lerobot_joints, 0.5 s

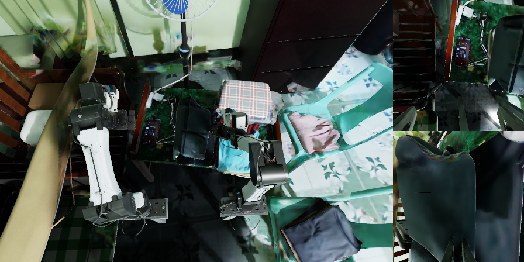R joints 4 94 37 13 -38 33, 362 -92 663, 52 65 -55, 3 -66 -75, 10. L joints 14 76 97 -84 7 11, 274 264 904, 47 -2 -88, 0 -100 2, 95. Camera -120 2 1573, 46 -2 -89, -3 -100 1
{"right_j1.pos": 3.7, "right_j2.pos": 94.2, "right_j3.pos": 36.8, "right_j4.pos": 12.7, "right_j5.pos": -37.8, "right_j6.pos": 32.9, "right_grip.pos": 11, "left_j1.pos": 13.6, "left_j2.pos": 76.3, "left_j3.pos": 97.2, "left_j4.pos": -83.6, "left_j5.pos": 7.5, "left_j6.pos": 11.0, "left_grip.pos": 100}

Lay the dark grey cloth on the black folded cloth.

{"right_j1.pos": 1.0, "right_j2.pos": 95.5, "right_j3.pos": 38.2, "right_j4.pos": -3.2, "right_j5.pos": -29.2, "right_j6.pos": 18.1, "right_grip.pos": 0, "left_j1.pos": 13.6, "left_j2.pos": 76.3, "left_j3.pos": 97.2, "left_j4.pos": -83.6, "left_j5.pos": 7.5, "left_j6.pos": 11.0, "left_grip.pos": 100}
